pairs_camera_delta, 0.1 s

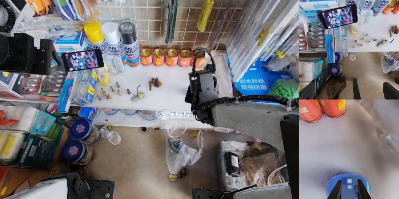R 201 -32 615, 24 -27 93, 95 25 -17, 22. L -254 -83 349, 6 1 100, 100 6 -6, 94. Camera 575, -4 -46 -89

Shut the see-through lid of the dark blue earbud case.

R: position x=-2 y=+11 z=+4 rotation rx=+0.3 ry=-0.2 rz=-0.1 grip=+1 | L: position x=+0 y=+0 z=+0
